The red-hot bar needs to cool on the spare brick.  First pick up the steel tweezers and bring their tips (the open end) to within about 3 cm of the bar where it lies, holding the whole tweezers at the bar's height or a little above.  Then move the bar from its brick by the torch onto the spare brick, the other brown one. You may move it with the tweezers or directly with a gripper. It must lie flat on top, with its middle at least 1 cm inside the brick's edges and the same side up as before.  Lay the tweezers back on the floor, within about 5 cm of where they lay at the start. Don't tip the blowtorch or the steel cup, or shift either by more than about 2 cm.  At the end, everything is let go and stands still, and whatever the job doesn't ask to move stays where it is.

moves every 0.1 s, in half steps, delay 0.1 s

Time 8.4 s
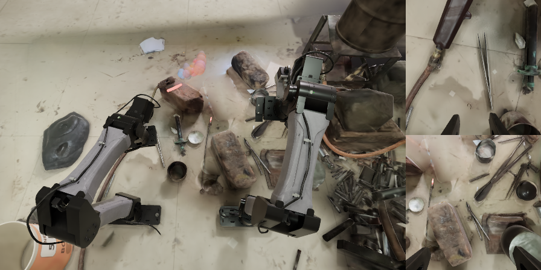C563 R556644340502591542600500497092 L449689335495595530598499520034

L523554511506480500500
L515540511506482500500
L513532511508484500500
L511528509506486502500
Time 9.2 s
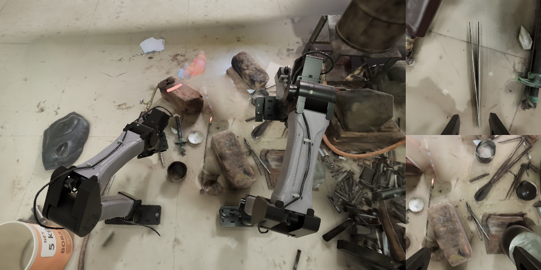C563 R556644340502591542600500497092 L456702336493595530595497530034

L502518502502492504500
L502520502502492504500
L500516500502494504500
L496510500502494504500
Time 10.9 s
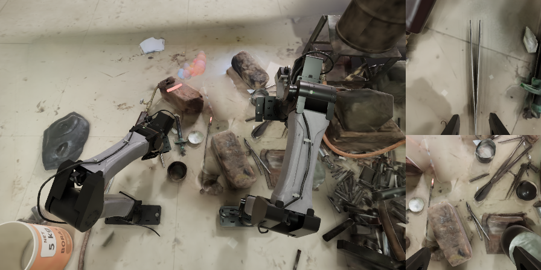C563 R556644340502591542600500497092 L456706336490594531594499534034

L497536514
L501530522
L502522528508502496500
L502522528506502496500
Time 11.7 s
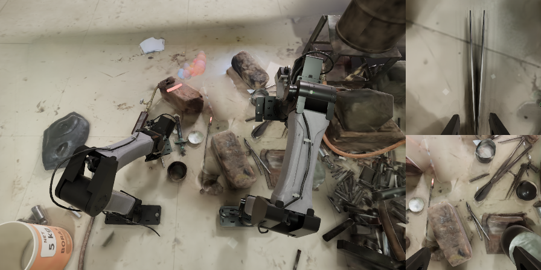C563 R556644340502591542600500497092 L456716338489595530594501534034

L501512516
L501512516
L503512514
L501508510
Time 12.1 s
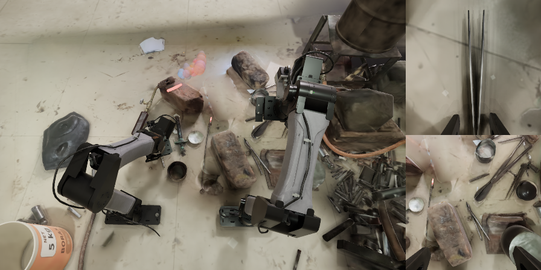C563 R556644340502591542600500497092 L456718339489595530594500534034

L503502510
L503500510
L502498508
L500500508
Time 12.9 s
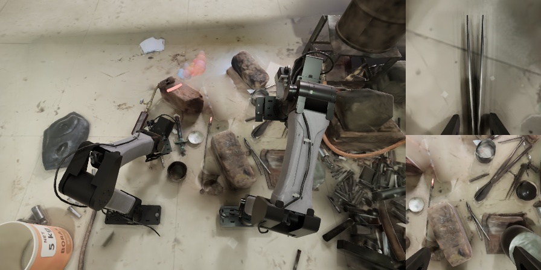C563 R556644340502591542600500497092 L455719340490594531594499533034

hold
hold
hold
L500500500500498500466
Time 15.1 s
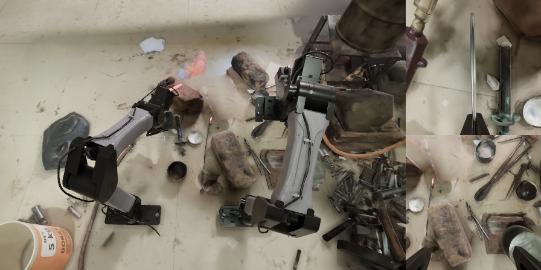C563 R556644340502591542600500497092 L461696358496593537598496520005

L522434543490524505496
L524452545490524503496
L522468539492522502496
L520484529492520502496
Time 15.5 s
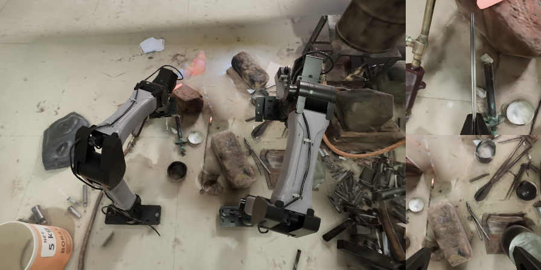C563 R556644340502591542600500497092 L466687368498593536599497512005

L515488521492516502496
L513486515494514500496
L511488513496512500496
L509494512498512500496
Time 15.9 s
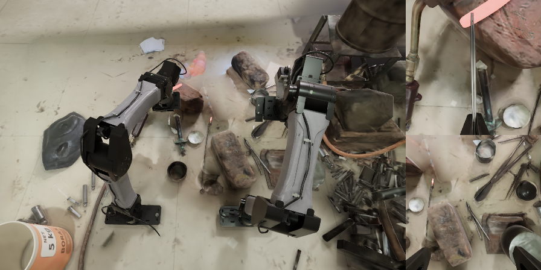C563 R556644340502591542600500497092 L468687373499594533600499506005

L507498512498510500496
L509498514498510500496
L509494518500510498496
L509492518502510498496
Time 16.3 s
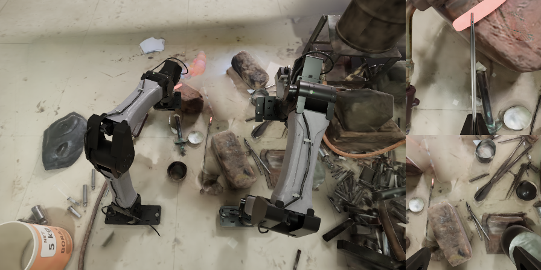C563 R556644340502591542600500497092 L469688374499595532600500504005

L509492516502508498496
L507490514502508498496
L507486512502506498496
L507486510502506498496
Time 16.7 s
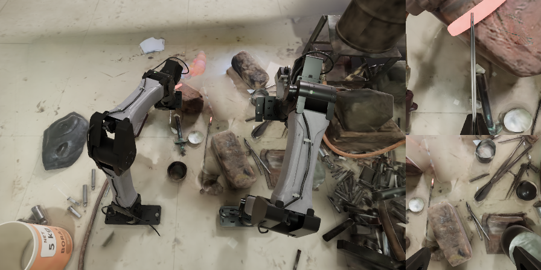C563 R556644340502591542600500497092 L470689376499595531600500502005

L506484508504506498496
L504486506502506498496
L504486506502506498496
L504488506
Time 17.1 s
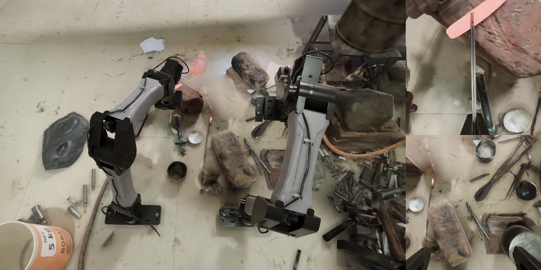C563 R556644340502591542600500497092 L470689376500595531600500501005

L502492502
hold
hold
hold
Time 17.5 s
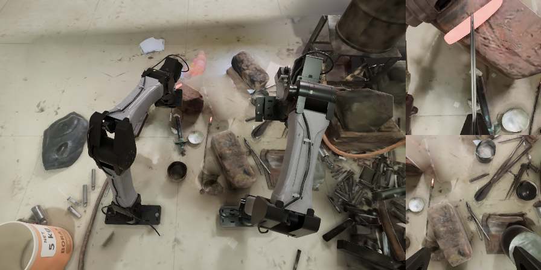C563 R556644340502591542600500497092 L470688377502595532600499499005

hold
hold
hold
R477510517502494500500 L493492484500496500496
R454520535502490500500 L486484471500492500496
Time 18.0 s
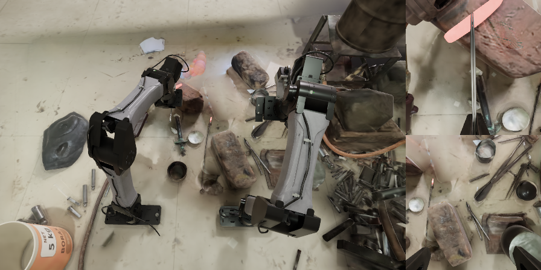C563 R555644340501591542600500497092 L470688377501595532600499499005

R438528547504486500500 L480478457500490500496
R439532555504490502500 L473484441502486500496
R445532563506494500500 L466490430502484500496
R447532565508494500500 L466500430502482500496
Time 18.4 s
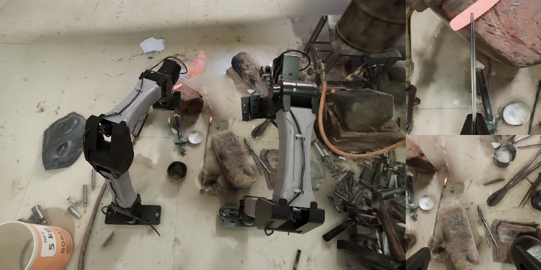C563 R544648345495591542600501509092 L468687372501595531600499501005

R445532565508494500500 L469516438504482500496
R446530567510494499500 L469528446506480500496
R444528567510494499500 L471532453510480501496
R442530567510492501500 L476532465514482501496
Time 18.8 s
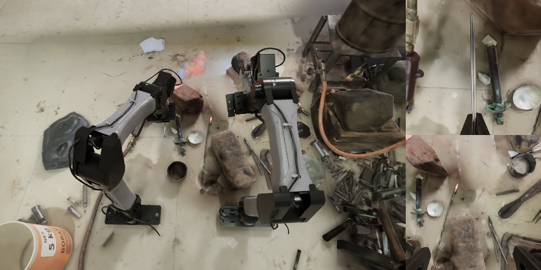C563 R533653353491590543599502517092 L464691360499597526600499508005

R442532567510492501500 L479534473516482501496
R441532565510492501500 L479534477516482501496
R439532565510492501500 L481536479516482501496
R438530567510492501500 L483536481518484501496
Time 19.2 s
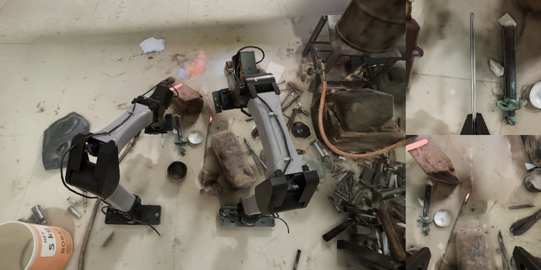C563 R523658361486589544597503525092 L460699352497597524599500514005

R437530565508492502500 L483536483518484501496
R438530567508490502500 L487532487518486501496
R434524570510490501500 L489528489518486501496
R434514572514490503500 L491526490518486501496
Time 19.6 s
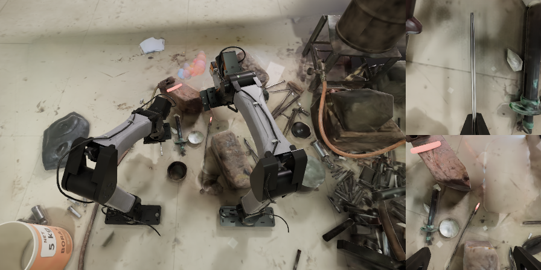C563 R513666369483589542595503532092 L458707347495597525598500520005

R430506574516488503500 L491522490516486501496
R430506574514488505500 L492522492516488501496
R430508572514488505500 L492520492516488503496
R426512570512486503500 L492518492514488503496
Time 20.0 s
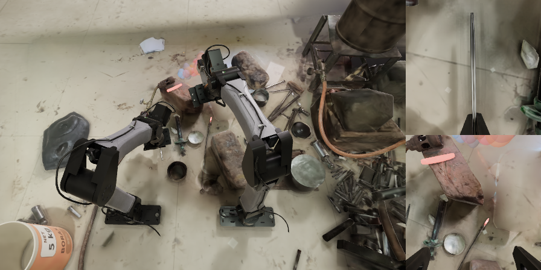C563 R502670378479588543592503539092 L457712344494597525597499525005

R423516566510484503500 L494514494514488503496
R423514566510482503500 L494512496514490503496
R423518564510482503500 L492514494514490503496
R427516560508480504500 L492514492512490503496
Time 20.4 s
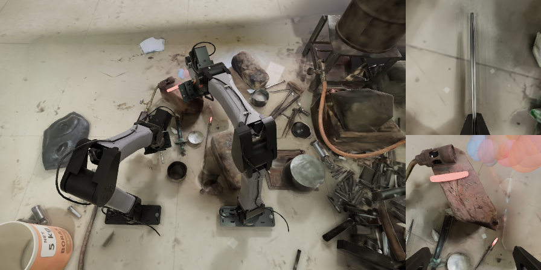C563 R492675387477587543590503544092 L456716342494596526596499528005

R429514554508480506500 L492510494512490503496
R440510541506482506500 L494506498512492503496
R450508533506484504500 L494504498512494503496
R455506528504486504500 L494506498512494503496
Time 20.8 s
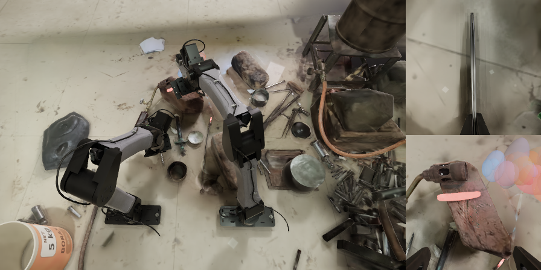C563 R484678394473586543587502550092 L456717341493596526595498530005

R459506524504488504500 L494506496510494505496
R463510518502488502500 L494504496510494505496
R469512512500488502500 L494504496510494505496
R469512512500490502500 L492504496510494505496
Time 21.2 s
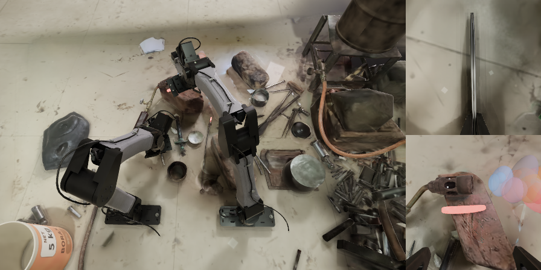C563 R479678397471585544585502552092 L456718341493596527595498531005

R470512510498490502500 L492506494508496506496
R472514509498490502500 L492504496508496506496
R474514505498490500500 L492504496508496506496
R480516499496490500500 L492504496508496506496
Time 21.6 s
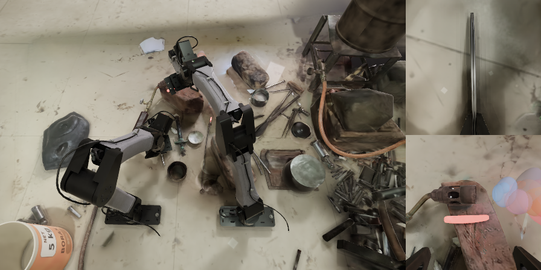C563 R477679400470584544584502554092 L456718341493596527595498532005

R484514495496492500500 L492504496508496506496
R486512493496492500500 L492504494508496506496
R488512493496492498500 L492504494508496506496
R488512493496492498500 L492502496506496504496
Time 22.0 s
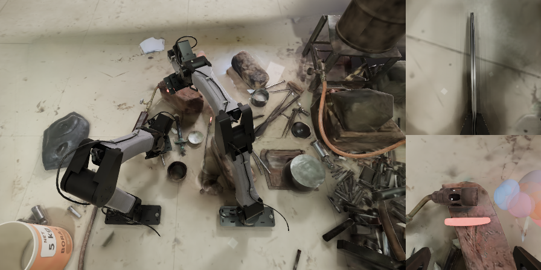C563 R476679401469584544584502554092 L456719341492595529595498532005

R488512493496492500500 L492502496
R490512495496494500500 L494500496
R494510496 L496500496
R498506498
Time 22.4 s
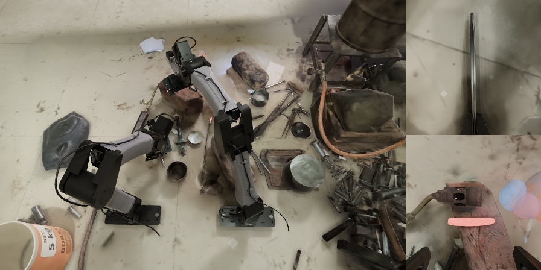C563 R475680400468585543582502557092 L455719341490595531594499533005

hold
hold
hold
hold
R489508515 L500500500500502500530
